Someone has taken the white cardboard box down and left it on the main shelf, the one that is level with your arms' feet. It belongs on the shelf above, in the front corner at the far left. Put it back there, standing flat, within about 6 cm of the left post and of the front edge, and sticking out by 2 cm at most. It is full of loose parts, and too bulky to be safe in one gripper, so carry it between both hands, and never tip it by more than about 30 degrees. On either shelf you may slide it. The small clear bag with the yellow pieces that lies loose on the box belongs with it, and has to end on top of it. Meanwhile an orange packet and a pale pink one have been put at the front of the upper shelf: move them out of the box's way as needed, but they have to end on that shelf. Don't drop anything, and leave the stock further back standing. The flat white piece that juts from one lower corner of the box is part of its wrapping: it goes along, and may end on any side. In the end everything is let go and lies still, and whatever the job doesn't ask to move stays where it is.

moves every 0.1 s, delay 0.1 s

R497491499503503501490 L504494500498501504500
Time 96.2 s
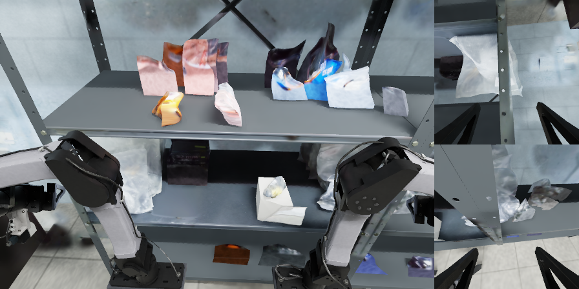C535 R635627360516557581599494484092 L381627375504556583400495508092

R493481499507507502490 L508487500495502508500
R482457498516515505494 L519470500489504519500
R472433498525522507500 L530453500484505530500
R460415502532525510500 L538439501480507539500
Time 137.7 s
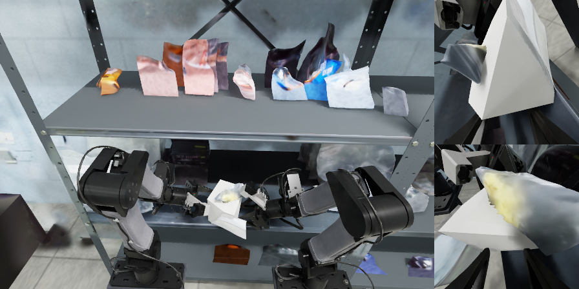C535 R516668386415546525526496596055 L494666398589541522475582448062

R486441485514490514500 L519461443491515487500
R487437479513490515500 L519454440491515487500
R488434470511489515500 L518449432490516487500
R489448476507490513500 L519464438486517488500
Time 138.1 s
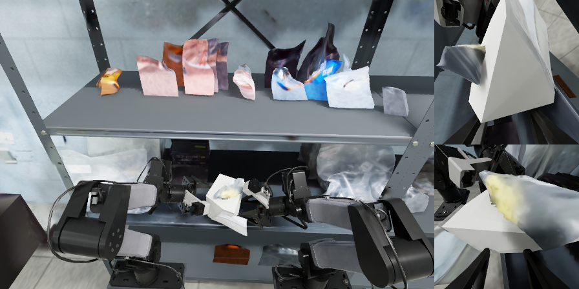C535 R516655381411537528524486596055 L494652392588537529477587457062

R490451471504490512500 L518465434484518488500
R492451467502491512500 L516461432485518489500
R492454474504491511500 L516464439486518488500
R494449471506491512500 L515455438490517488500
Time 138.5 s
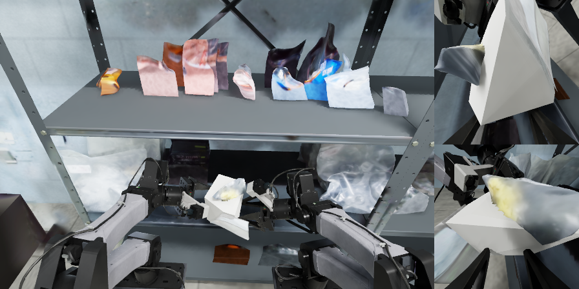C535 R515647372408531524521487597055 L493645382588537530478587456062

R496453473503493510500 L514456438488518487500
R497451469504494510500 L514449434490519486500
R497456479505496508500 L514456444491520486500
R498464484503497506500 L514461449491520487500
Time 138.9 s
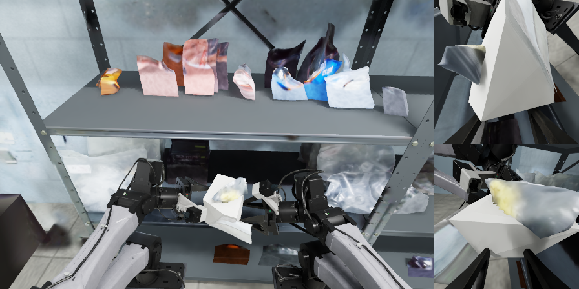C535 R515640364406525521519488598055 L493638375588537529479586454062

R499463482502498506500 L513458446489522486500
R501452477505499507500 L513445439490524484500
R501454483507499507500 L513447445493523484500
R501452489506498504500 L512443448494524483500
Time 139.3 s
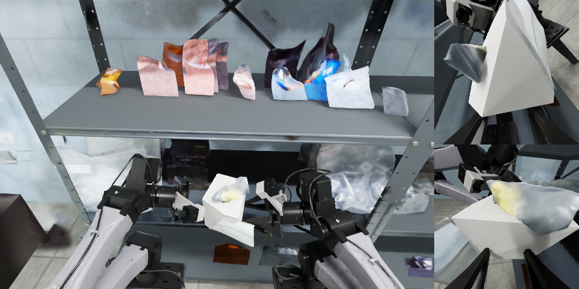C535 R515633358404522519517491598055 L493631368590537524479584450062

R500454493504498502500 L510442449493525483500
R500445494504496501500 L509432449493525481500
R500458499505498501500 L509444455495523483500
R500459500504497500500 L507444455495522482500
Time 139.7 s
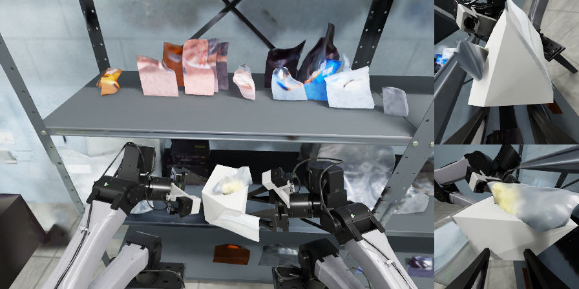C535 R515619353403520516514491599055 L493618363593531518482584449062

R499457500503495500500 L506441457494521482500
R498446501503494500500 L505429459495520481500
R498442504504495500500 L504425464496519481500
R498445504504495500500 L504426466496519482500
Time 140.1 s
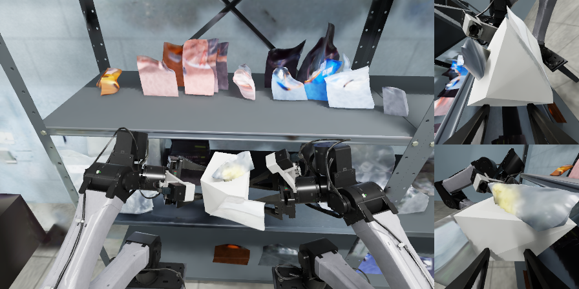C535 R516605351403520511509492599055 L493604359596525514486583447062

R499447506502496499500 L504427468496518483500
R498449508501496499500 L504430470496516485500
R498451510500496499500 L504433471495513489500
R497453513499497500500 L504436473493511492500
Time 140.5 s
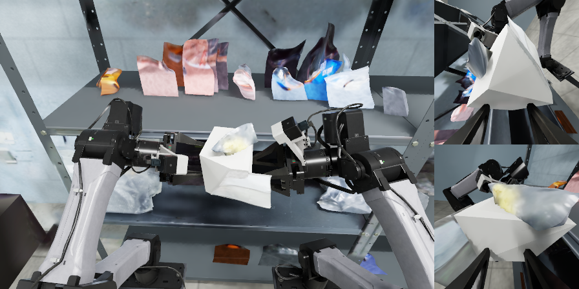C535 R516584350403521509507489599055 L494584358598519508488584447062

R496453517498497501500 L504437475494509495500
R495455521498498501500 L504438477494508496500
R494459531496498501500 L505442486496505499500
R493464540495498501500 L506446495497502501500
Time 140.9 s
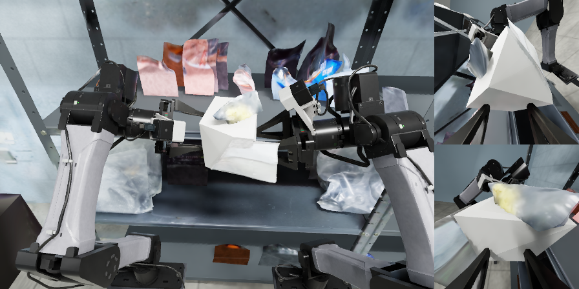C535 R517567350402519509507486599055 L495565358598521508486585449062

R492478549494497501500 L506460508499500502500
R492490555493496502500 L506471516501499502500
R492499553493495503500 L506479516502501500500
R493502554495495504500 L508482515502506496500
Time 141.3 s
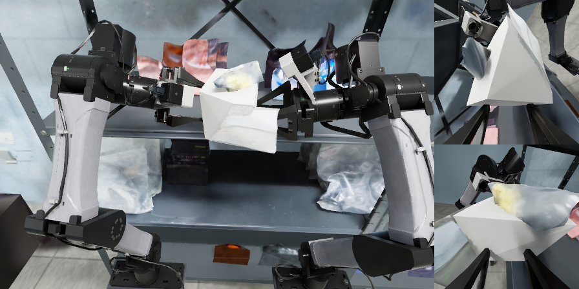C535 R517559362403519512509488599055 L494558370593530521485584448062

R493502553498495504500 L510480512503511492500
R494500541500494504500 L511479501504514490500
R493501538502494504500 L511481500504515488500
R494502536504495503500 L512483500504517487500
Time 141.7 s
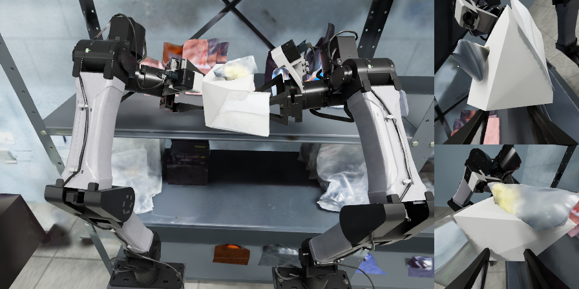C535 R517562376403520511510493599055 L494561385590535525485581443062

R494502537505495502500 L513485502503518487500
R493507544505496501500 L514489510503519487500
R492511545504496500500 L513492512503518487500
R492510534504496501500 L514490501504517487500
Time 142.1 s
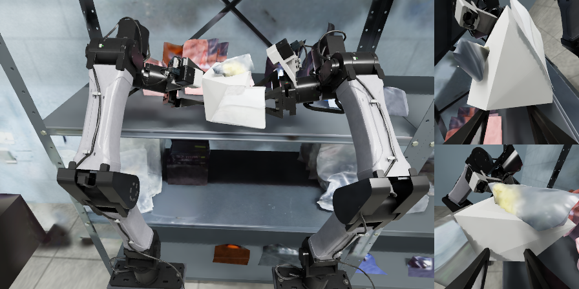C535 R516564385403521511510494599055 L494563394591534523485580442062

R492512527504496501500 L514486490506518486500
R492511520505495501500 L516482480508519486500
R491514520503495501500 L516481478508519486500
R492514518502495501500 L516481477506518486500
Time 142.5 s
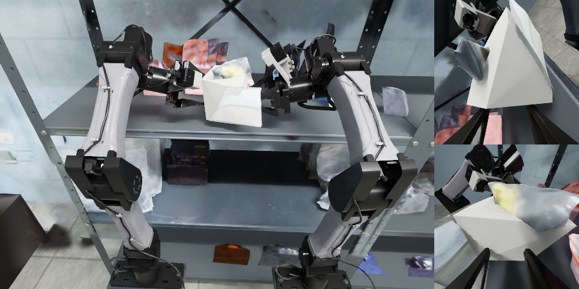C535 R516568393403523511509492599055 L494567401592533522485581443062

R492515515501495500500 L516484475506517487500
R491515511501495500500 L516485472506517487500
R491515508501495500500 L515485470506516487500
R491510505501494502500 L515480466507516488500
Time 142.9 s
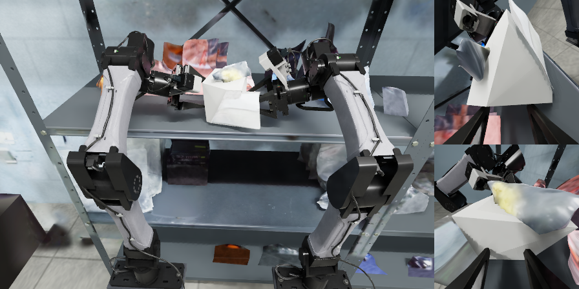C535 R516571396404526511510493599055 L494571404593532520485580442062

R491506503502494502500 L515476465508515488500
R490507503502494502500 L515479466506515489500
R490509503501495501500 L514482467505514489500
R490511503500495501500 L514485468504514490500
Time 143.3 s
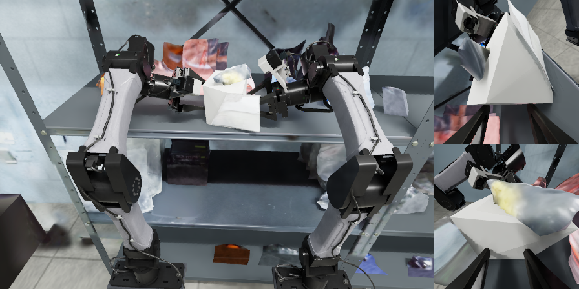C535 R516573396404526512509490599055 L494572404593530520485582444062

R490511504499495501500 L514485469503514490500
R490511504498495501500 L514485469502513491500
R490510504498495501500 L514485470501513491500
R490510504497495501500 L514485470501513491500
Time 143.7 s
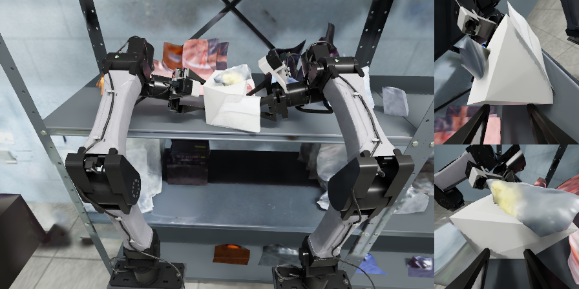C535 R516573396404526512509489599055 L494572404594529519486583446062

R490510504497495500500 L514485470501513492500
R490510504497495500500 L514485470500513492500
R490510504497495501500 L514485470500513492500
R490510504497495501500 L514485470500512492500
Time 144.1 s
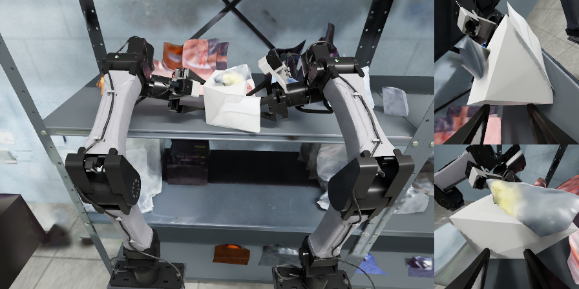C535 R516573396404526512509488599055 L494572404594529519485584447062

R490510504497495501500 L514485470500512492500
R493509503498496500500 L511489478500509494500
R495508502498498500500 L507493485500506496500
R498507501499499500500 L504496492500503498500
R500507500500500500500 L500500499500500500500
R502510501496500499500 L496498500499499500500
R504513502491499498500 L492497500498497499500
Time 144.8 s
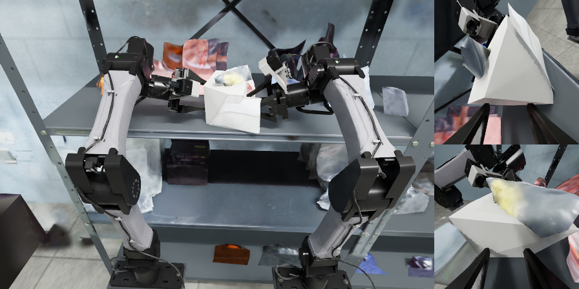C535 R517574396405527513510487599055 L494572404594529520485584447062

R503514502487499497500 L485494499497492497500
R501516502483499497500 L478490498497486497500
R495515500484499497500 L466488494493477495500
R491512498487499498500 L458486490490471495500
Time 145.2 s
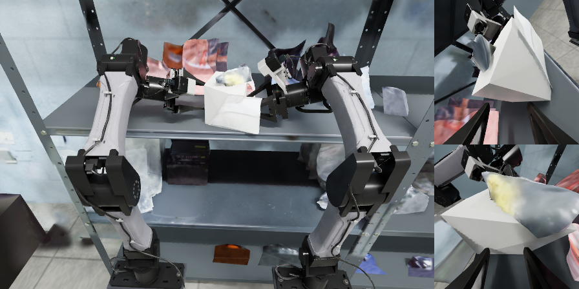C535 R517576398405529512509490599055 L488571403592527527495580440062

R486508497489500499500 L449485489488464492500
R480507497490499499500 L444487489486460489500
R474507498491500500500 L443493489484457486500
R470506498493500500500 L444495489484457483500
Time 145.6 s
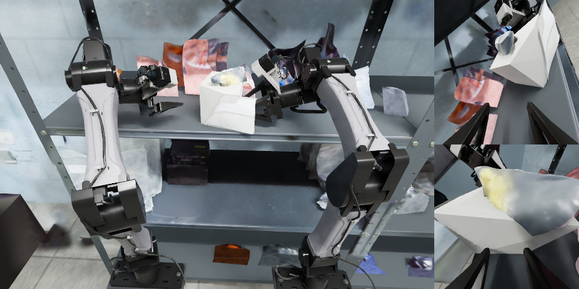C535 R513576398405530510508494599055 L473566400580523556522574437062

R467505500493501500500 L446497488485457481500
R465503502494502500500 L447498488486457479500
R464504505494503499500 L448500487488457478500
R464504506495503499500 L449501486490457477500
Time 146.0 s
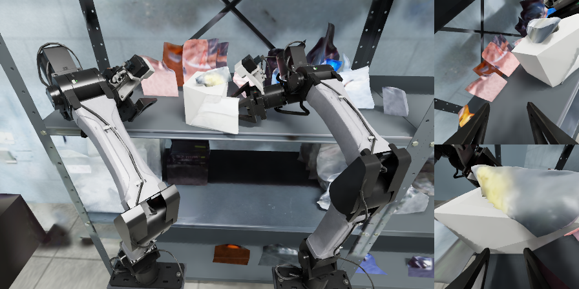C535 R502577398405530508507496600055 L454563396549520585562560450062

R464504506496504499500 L449501484493457477500
R463507509495504499500 L448501482495457477500
R462510511495504499500 L445503480496457475500
R460512513494504498500 L444503478497458474500
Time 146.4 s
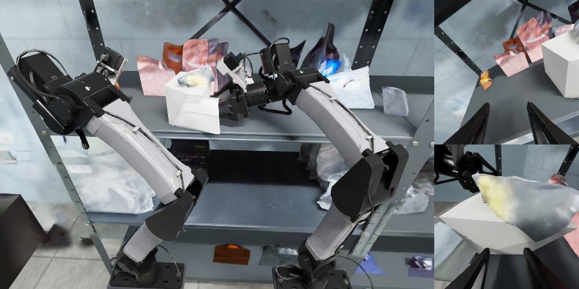C535 R490575398404529508507495600055 L435562390504518598591539488062

R460513514495504498500 L444502474499459474500
R460512514495504498500 L442501471500459474500
R460509513496505498500 L443501471500462477500
R460505512497505499500 L446502471500466479500
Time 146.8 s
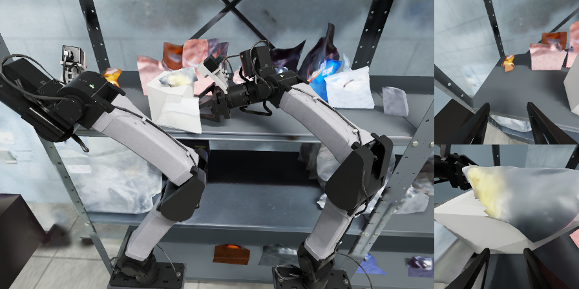C535 R479577400405530507507498600055 L420563384473520594596512525062

R460504511498505499500 L456501476499473486500
R460503511499505499500 L465499479498479492500
R463503511499504499500 L477498485497485498500
R466504510499504499500 L483496489496488502500
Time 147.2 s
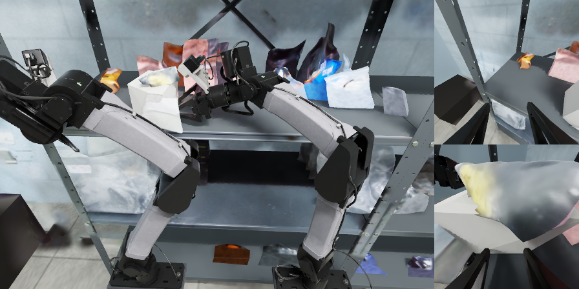C535 R469577401405530508508499600055 L411564380462524589592495540062

R473504509498504499500 L488496491495491504500
R478505508498504499500 L488496492495492506500
R485504508499504499500 L489496492494492506500
R489504507499503499500 L489496492494493506500
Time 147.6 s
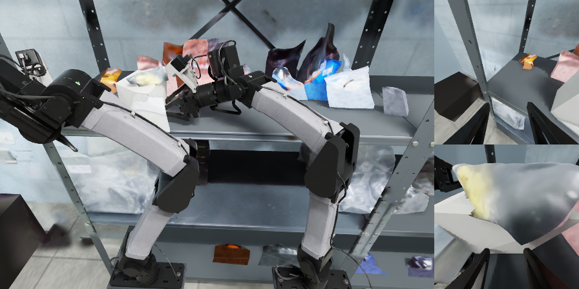C535 R462577402405530509509499600055 L410564379460525588590493543062

R491505506499503499500 L491497493495493506500
R492505506 L492498494496495504500
R492505506 L494501496498496502500
R492505506 L497501498
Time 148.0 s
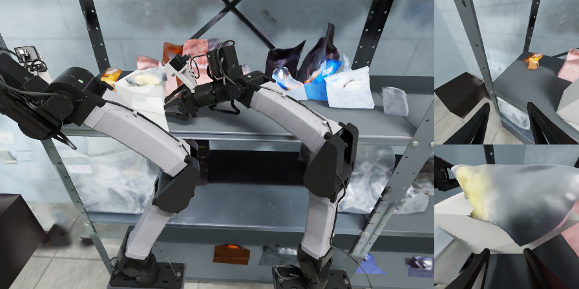C535 R461577402405530510510499600055 L408563377454526585588499548062

R493505505
R495505504
R498503503 L502502500
R500502502 L501503500
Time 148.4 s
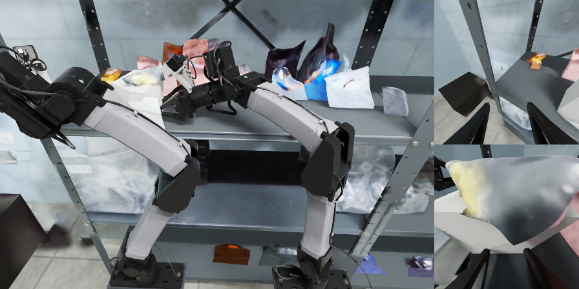C535 R460578403405530511511500599055 L407562377453526584587501549062

L501502501
L502502501
L502501501
L502500501
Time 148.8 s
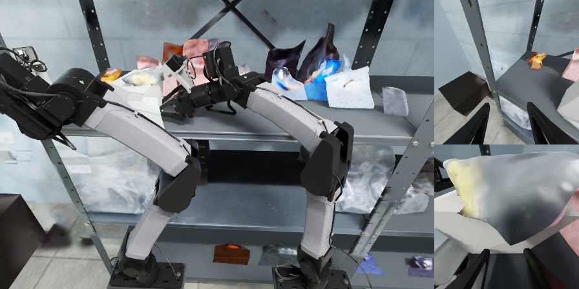C535 R460578403405530511512500599055 L407563377452526584587500549062

L502500501
L502500501
L502500501
L502500501
L502500501
L502500501
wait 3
